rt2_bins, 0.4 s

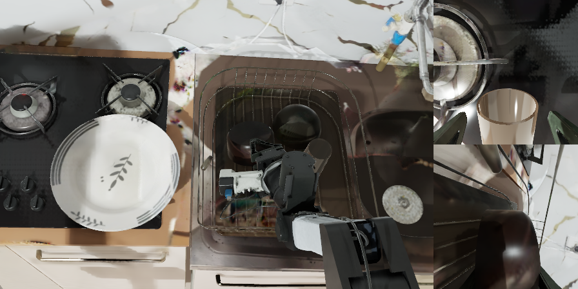R 423 -144 67, 84 31 -44, 41 17 90, 51. L 391 539 45, 9 27 -96, 68 -72 -14, 91. Camera -14 2 915, 47 -6 -88, -1 -100 7

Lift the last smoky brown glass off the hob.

0 129 128 126 127 131 129 0 127 128 127 128 128 129 112
